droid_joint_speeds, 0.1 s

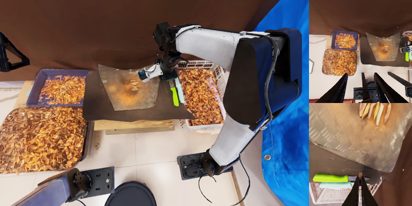R joints 17 115 85 -54 0 -85, 385 -110 68, 11 4 -99, 97 21 12, 7. L joints 13 77 98 -83 8 12, 279 272 326, 49 -2 -87, -2 -100 1, 61. Camera 60 8 549, 39 -12 -91, -14 -99 7

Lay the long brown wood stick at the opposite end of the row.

[0.37, 0.12, 0.22, -0.09, 0.01, 0.45, 0.98, 0.00, 0.00, 0.00, 0.00, 0.00, 0.00, 0.34]
